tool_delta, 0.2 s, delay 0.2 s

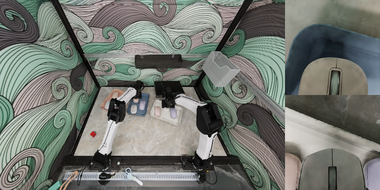R 215 720 479, 2 95 32, 100 0 -4, 60. L -68 750 610, -7 90 42, 100 3 9, 61. Camera 796, 0 76 65, 100 0 0

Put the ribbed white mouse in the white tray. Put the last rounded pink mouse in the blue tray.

R490499530500501500494 L504507507498507498495
